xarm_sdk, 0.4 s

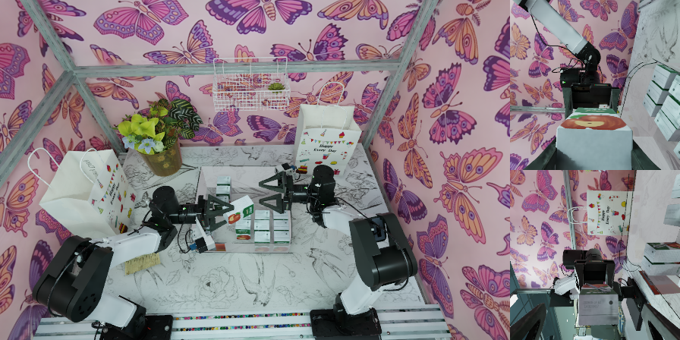R 321 -74 237, 6 100 -1, -2 -1 -100, 88. L 256 24 235, 0 -100 -2, -3 2 -100, 50. Camera -133 -40 919, 62 -1 -78, -3 -100 -1
right.set_servo_cartesian([320.7, -74.0, 237.3, -90.7, 1.4, -3.2])
right.set_gripper_position(806)
left.set_servo_cartesian([256.0, 23.7, 235.3, -91.1, -1.9, -180.0])
left.set_gripper_position(457)

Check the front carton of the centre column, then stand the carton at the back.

right.set_servo_cartesian([282.0, -28.3, 229.8, -90.7, 1.6, -3.1])
right.set_gripper_position(670)
left.set_servo_cartesian([256.1, 23.5, 237.4, -91.0, -1.5, -179.6])
left.set_gripper_position(359)
